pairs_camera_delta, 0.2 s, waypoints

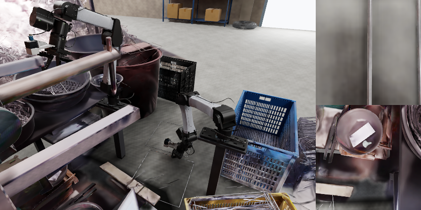R -427 -140 800, -24 97 10, -87 -25 42, 95. L 103 349 1341, -46 66 60, 38 -46 80, 4. Camera 1013, 0 -85 -52

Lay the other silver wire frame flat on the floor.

R: position x=-3 y=-4 z=+5 rotation rx=+0.0 ry=+1.5 rz=+0.9 grip=-1 | L: position x=+0 y=-1 z=+0 rotation rx=+0.2 ry=-0.4 rz=-0.3 grip=+31
